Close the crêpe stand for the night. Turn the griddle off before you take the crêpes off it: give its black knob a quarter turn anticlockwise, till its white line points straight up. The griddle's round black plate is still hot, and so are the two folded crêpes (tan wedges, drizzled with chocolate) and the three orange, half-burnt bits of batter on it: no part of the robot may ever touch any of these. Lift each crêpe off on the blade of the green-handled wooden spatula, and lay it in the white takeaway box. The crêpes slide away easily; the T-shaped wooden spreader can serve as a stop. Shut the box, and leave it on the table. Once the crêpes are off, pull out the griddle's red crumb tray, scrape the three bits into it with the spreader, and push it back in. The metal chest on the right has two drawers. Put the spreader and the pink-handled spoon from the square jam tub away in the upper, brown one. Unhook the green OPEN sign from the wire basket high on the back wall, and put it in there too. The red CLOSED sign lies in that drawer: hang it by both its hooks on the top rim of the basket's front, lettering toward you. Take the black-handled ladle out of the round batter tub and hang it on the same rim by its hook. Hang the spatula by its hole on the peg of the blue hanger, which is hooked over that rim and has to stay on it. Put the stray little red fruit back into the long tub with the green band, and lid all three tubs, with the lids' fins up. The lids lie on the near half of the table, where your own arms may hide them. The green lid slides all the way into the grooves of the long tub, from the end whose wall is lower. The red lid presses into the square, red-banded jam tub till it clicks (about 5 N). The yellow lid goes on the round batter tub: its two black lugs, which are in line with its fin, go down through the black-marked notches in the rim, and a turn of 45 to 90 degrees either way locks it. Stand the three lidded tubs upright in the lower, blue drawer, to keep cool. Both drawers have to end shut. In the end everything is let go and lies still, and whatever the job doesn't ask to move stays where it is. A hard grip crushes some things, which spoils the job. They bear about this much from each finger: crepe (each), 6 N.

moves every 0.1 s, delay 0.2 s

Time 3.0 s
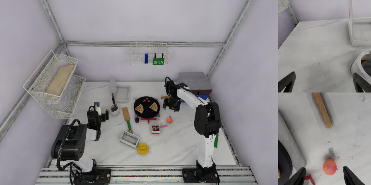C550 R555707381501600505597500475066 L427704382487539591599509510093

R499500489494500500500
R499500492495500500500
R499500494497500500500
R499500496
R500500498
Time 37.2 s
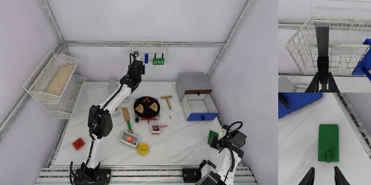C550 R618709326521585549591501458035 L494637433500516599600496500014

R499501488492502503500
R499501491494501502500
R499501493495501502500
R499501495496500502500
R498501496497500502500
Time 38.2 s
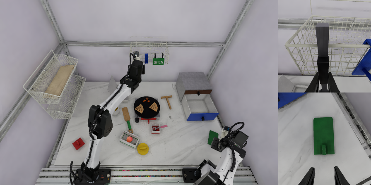C550 R619708322522588543589500455035 L494637433500516599600496500014

hold
hold
hold
hold
R502508504 L500506500
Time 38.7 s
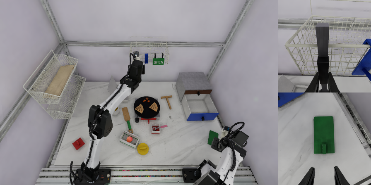C550 R618708322521588542589500455035 L494637433500516599600496500014

R504517508500499500500 L500511501
R505524511 L501514501
R505528511500499500500 L501515500
R504525510 L501511500
R506518510 L500510500
R506514509502501498500 L499508499
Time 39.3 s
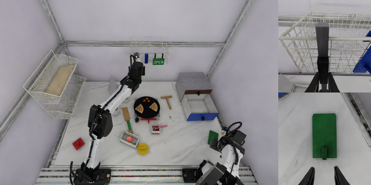C550 R619716324517590539590501457035 L495640433501516599600496500014

R504513507 L499507499
R502514505 L499507499
R500514504 L498507499
R500514503 L499507499
R500514503 L498507499
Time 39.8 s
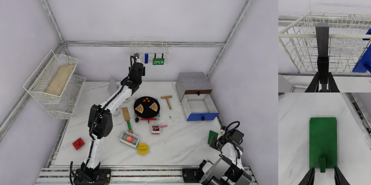C550 R622719327519589541590500457035 L495641433501515599600495500014

R499512502 L498505499
R498509501 L498502499
R497507499 L497501499
R497507498 L497501499
R496508497 L498501499
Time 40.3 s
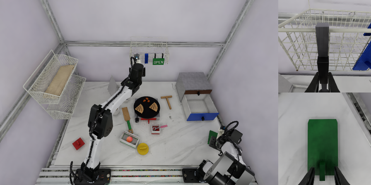C550 R622721329520589541590500457035 L495642433501515599600495500014

R496508497 L498501499
R496506497 L498501499
R498503499 L498501499
R499502499 L498501499
R499502499
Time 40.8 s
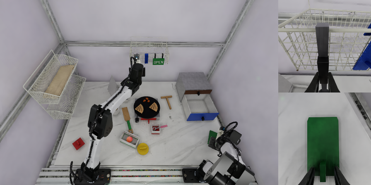C550 R622722328520589541590500456035 L495642433501516599600495499014

R498502498
R498502498
R498502498
R498502498
R498502498
R498502498
R498502498
R498502498499500501470 L500501500500500500527
R498502498499500501470 L500501500500500500527
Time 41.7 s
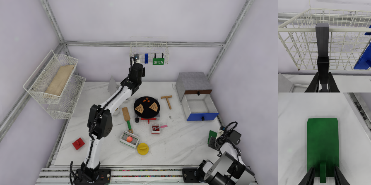C550 R622722328520589542590500456035 L495642433501516599600496500014

R499502497499500501486 L500500500500500500521
R498502498 L502493500
R498502498 L502490500503500498500
R498502498 L502490500503500498500
R498502498 L502490500503500498500
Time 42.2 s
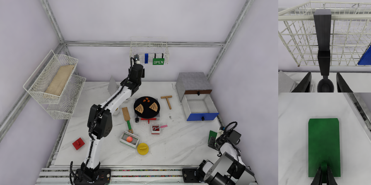C550 R622722329520588542590500456009 L494645433501519598600498500040

R498502498 L502490500503500498500
R498502499 L502491501503500498500
R498502499 L501491501503500498500
R498501499 L501492501
R498501499 L501494489
R498500499 L501496477
R498489499 L499497464
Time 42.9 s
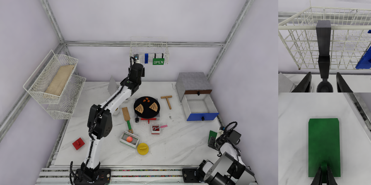C550 R622722329520588542590500456009 L494642433501516599600496500040

R498478499 L500493456
R487474493499494501500 L494501458500505501500
R479472489501488499500 L486512463499509502500
R472474488504482497500 L481526470497513503500
R468477490505478497500 L479532476497517504500
